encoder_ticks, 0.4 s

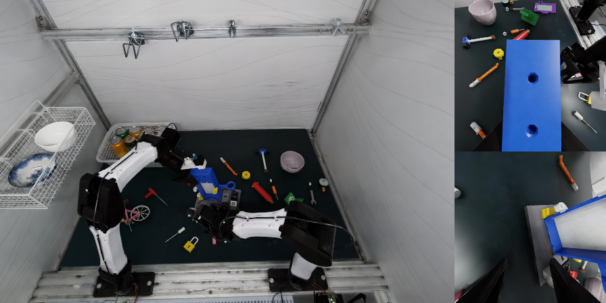R joints 64 94 48 -12 27 -20, 229 -2 53, 61 23 -76, 78 -30 54, 63. L joints -22 112 97 -66 41 76, 338 58 160, -12 -67 -74, -98 19 0, 36. Camera -138 -58 879, 65 -1 -76, -2 -100 -1
2776,3119,2599,1909,2356,1824,63,1799,3321,3157,1299,2515,2915,36

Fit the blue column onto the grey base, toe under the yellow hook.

2776,3119,2599,1909,2356,1824,64,1736,3338,3213,1266,2402,2845,0
